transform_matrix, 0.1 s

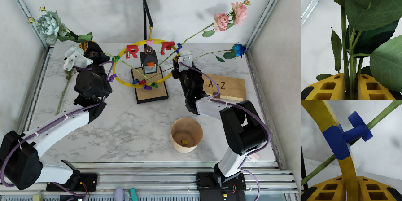R 478 -141 225, 98 19 -2, 19 -97 13, 10. L 381 204 408, 90 37 24, 14 -76 64, 10. Camera -158 -9 950, 50 -1 -87, -1 -100 1
right matrix: -0.010 0.189 0.982 0.478 0.133 -0.973 0.189 -0.141 0.991 0.132 -0.016 0.225; gripper: 0.010
left matrix: -0.416 0.142 0.898 0.381 0.539 -0.757 0.370 0.204 0.733 0.638 0.238 0.408; gripper: 0.010

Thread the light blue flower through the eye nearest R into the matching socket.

right matrix: -0.010 0.188 0.982 0.478 0.133 -0.973 0.188 -0.141 0.991 0.133 -0.016 0.225; gripper: 0.000
left matrix: -0.411 0.154 0.898 0.381 0.536 -0.756 0.375 0.197 0.737 0.636 0.228 0.393; gripper: 0.000
